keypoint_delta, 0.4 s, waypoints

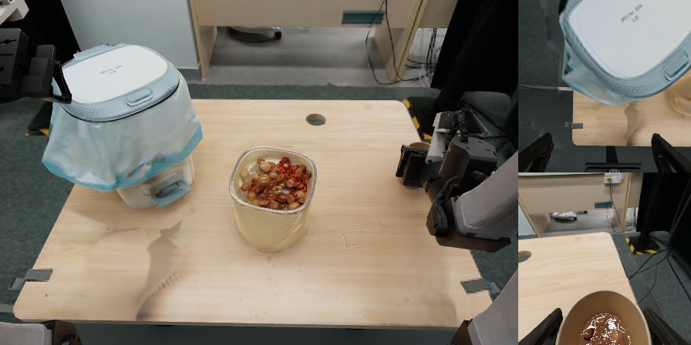R 331 484 486, 16 30 94, 99 0 -16, 73. L -295 252 356, 2 89 46, 100 -2 -1, 93. Camera 568, 0 75 67, 100 0 0

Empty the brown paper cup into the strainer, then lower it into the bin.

R498502499504507496488513499
